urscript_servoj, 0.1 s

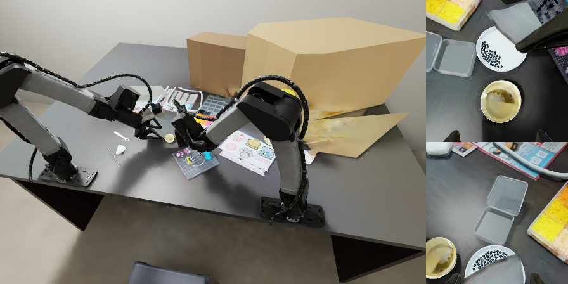R joints 69 112 56 17 29 21, 246 19 55, 70 46 -54, 56 -83 1, 51. L joints -41 86 35 3 21 21, 230 124 49, 23 -67 -70, -94 -34 1, 58. Camera -326 -203 672, 65 12 -75, 18 -98 0
servoj([1.2128, 1.9574, 0.9800, 0.3017, 0.5147, 0.3687]) # right
rq_move(115) # right
servoj([-0.7070, 1.5090, 0.6062, 0.0501, 0.3647, 0.3716]) # left
rq_move(97) # left

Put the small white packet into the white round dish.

servoj([1.1935, 2.0331, 1.0088, 0.3433, 0.4731, 0.3436]) # right
rq_move(126) # right
rq_move(96) # left
